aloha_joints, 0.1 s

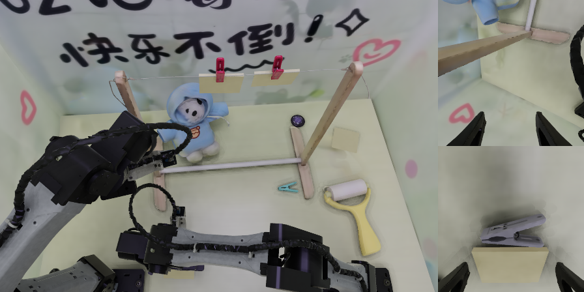R joints 82 131 105 -65 0 84, 61 122 23, 0 -2 -100, -3 -100 2, 93. L joints -37 73 85 -88 -24 42, 221 229 261, 42 19 -89, -87 -19 -45, 57. Camera -11 21 872, 41 0 -91, 0 -100 0
[-0.639, 1.282, 1.486, -1.536, -0.417, 0.741, 0.61, 1.430, 2.291, 1.835, -1.132, -0.001, 1.462, 0.99]

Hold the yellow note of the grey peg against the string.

[-0.639, 1.282, 1.486, -1.536, -0.416, 0.741, 0.61, 1.430, 2.298, 1.811, -1.089, -0.002, 1.462, 1.00]
